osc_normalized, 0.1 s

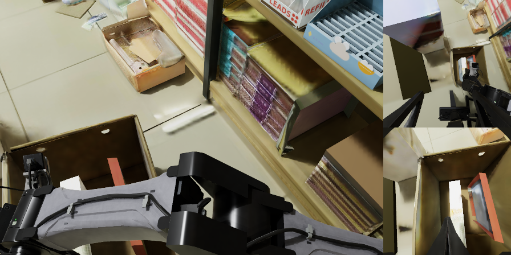R 305 201 -185, 61 10 -79, 1 -99 -13, 0. L 274 354 171, 50 -1 -87, -2 -100 0, 92. Camera -6 14 439, 55 -16 -82, -28 -96 0

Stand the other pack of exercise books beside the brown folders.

[-0.002, 0.002, 0.020, 0.005, 0.000, 0.006, 1.00, 0.000, 0.000, 0.000, 0.000, 0.000, 0.000, -1.00]
